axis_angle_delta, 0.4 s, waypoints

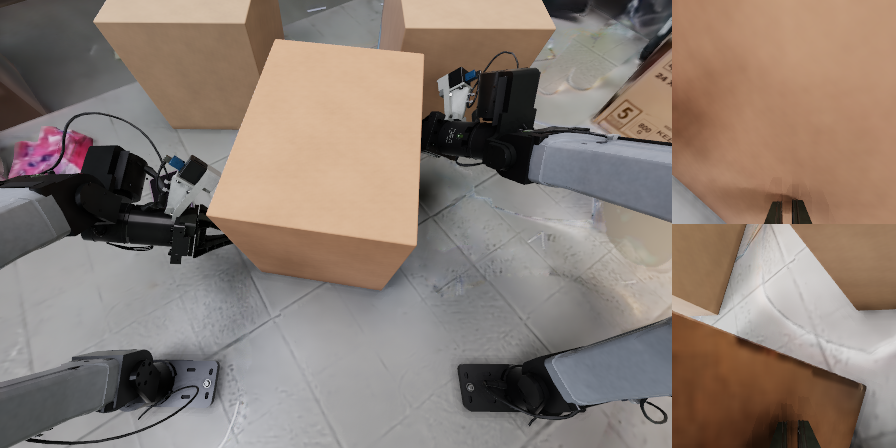R 452 -140 125, 60 57 -56, 22 -79 -57, 7. L 227 171 132, 8 -89 -45, -75 -35 56, 7. Camera 58 4 554, 41 0 -91, 1 -100 0

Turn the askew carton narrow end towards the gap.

right position: -0.3 4.4 1.7; rotation: 0.22 -0.35 0.91 11.0; gripper: 0.8
left position: -2.3 -0.6 0.2; rotation: -0.53 -0.72 -0.44 2.0; gripper: 0.6
